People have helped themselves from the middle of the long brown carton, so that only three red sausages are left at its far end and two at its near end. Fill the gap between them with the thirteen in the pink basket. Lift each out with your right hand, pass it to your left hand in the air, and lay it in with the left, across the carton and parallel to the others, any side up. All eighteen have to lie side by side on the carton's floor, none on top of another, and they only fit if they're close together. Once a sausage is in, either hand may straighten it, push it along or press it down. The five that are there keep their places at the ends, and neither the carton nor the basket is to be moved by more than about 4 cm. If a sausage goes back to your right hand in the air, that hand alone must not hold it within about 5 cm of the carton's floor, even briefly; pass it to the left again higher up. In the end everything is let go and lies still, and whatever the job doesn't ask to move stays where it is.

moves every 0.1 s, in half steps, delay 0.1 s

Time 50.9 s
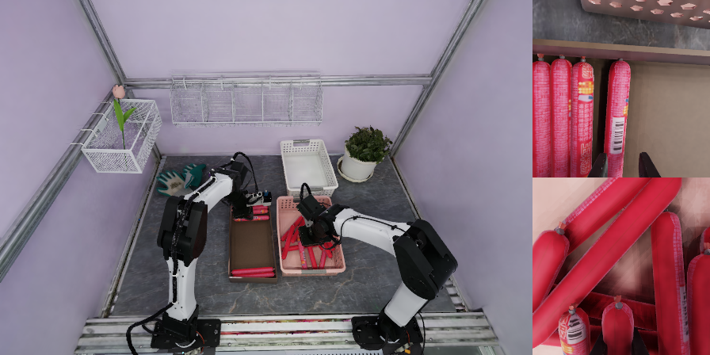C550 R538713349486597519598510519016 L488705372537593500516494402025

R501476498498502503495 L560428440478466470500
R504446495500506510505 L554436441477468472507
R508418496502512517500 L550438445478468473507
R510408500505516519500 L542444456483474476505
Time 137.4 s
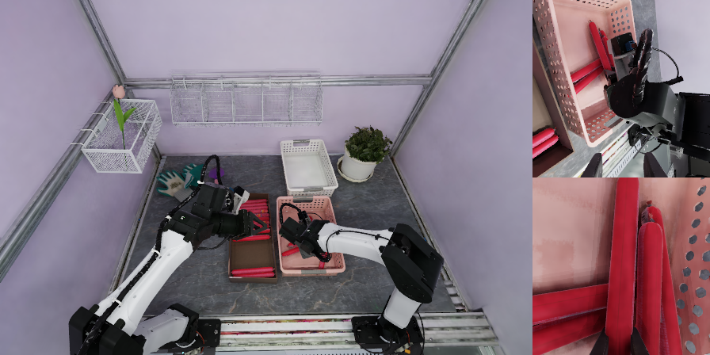C550 R547711347530585543590459517016 L498662337579557522561422485032

R486448495502504514505
R481420492504508524500
R474410498506508528500
R468402495509512535500 L502500501
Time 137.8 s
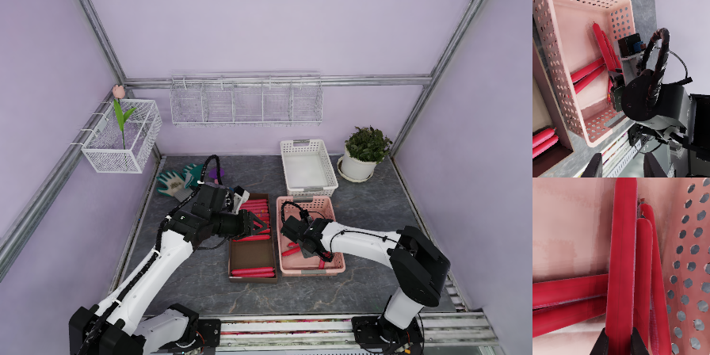C550 R547704346526586543592464516016 L498662337579557522561422485032

R469406491506514538500 L500498503
R470414487505514536500
R459414488507516543500 L508500509
R446416491507518549500 L515502514
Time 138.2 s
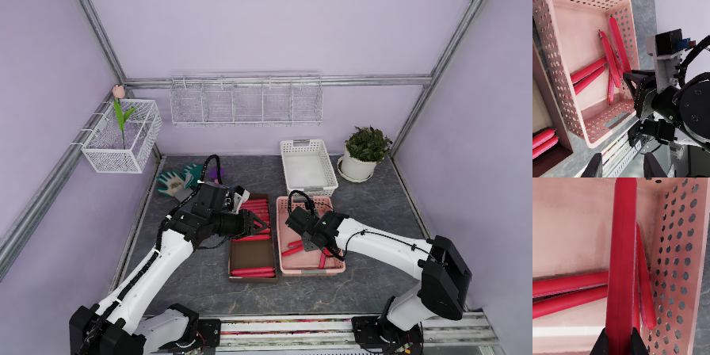C550 R544692345515588545597478510016 L498662338579557522561422485032

R426432491508520555500 L534516521
R406446487510520559500 L552526525
R404460481510520561500 L561534520
R408462481512520565500 L558538517
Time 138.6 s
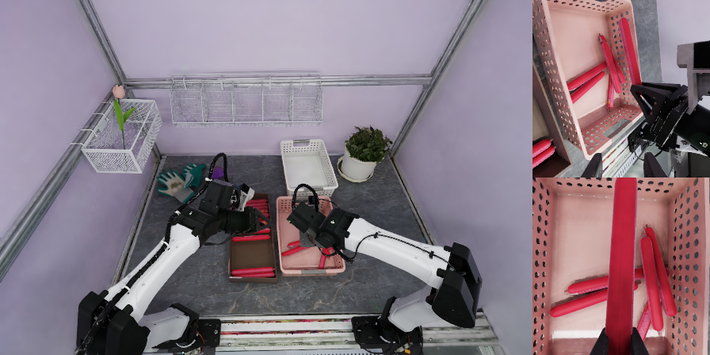C550 R535686343501588547600499501016 L505665341579558521561422485032

R420464483514522567500 L547540514
R426466481513522568500 L541542509
R430468483513522568500 L535540507
R431468487513522568500 L530536503
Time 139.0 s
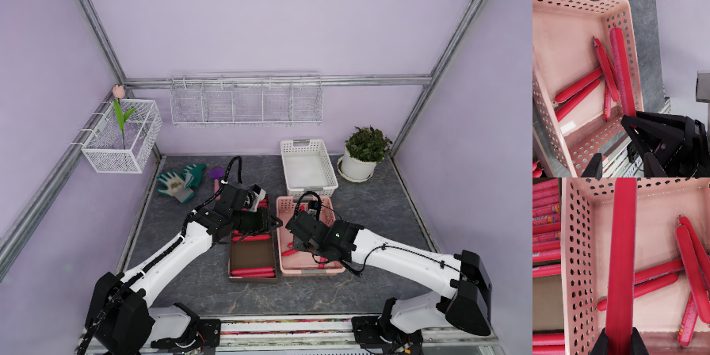C550 R528684338482582553596527491016 L512670344579557522561422484032

R436464491514522569500 L527534501
R438460495514522569500 L522534497
R445460495516522571500 L521532496
R451460497516522571500 L516532495
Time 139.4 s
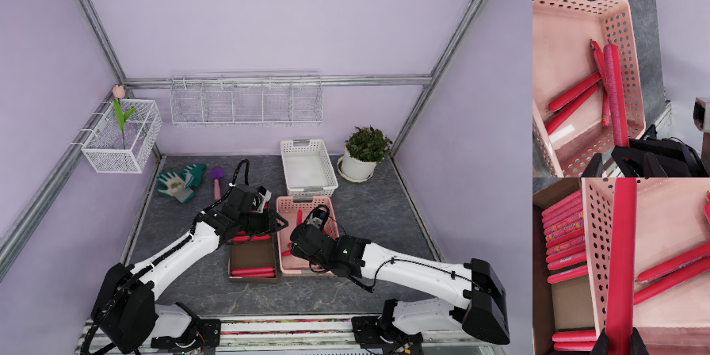C550 R524684336469575558587548485016 L515672345579556523560422484032

R460460502514518557500 L512528494
R465460506513514545500 L507526491
R468460508513510538500 L506526489
R476472502513508533500 L504526488
